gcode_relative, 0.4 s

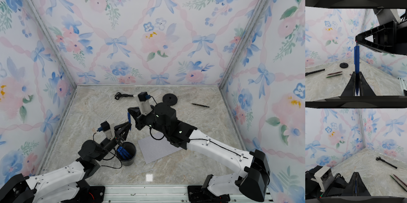R 263 66 346, 55 82 -18, 79 -57 -22, 4. L 240 82 266, 69 -69 22, -72 -66 20, 9. Camera -126 -18 888, 63 -1 -78, -1 -100 1

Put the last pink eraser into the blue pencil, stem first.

T1 G91 G1 X0.0 Y0.0 Z0.0 A0.0 B0.0 C0.0 S23.7
T2 G91 G1 X0.0 Y0.1 Z2.1 A-0.2 B-0.3 C-0.3 S0.0
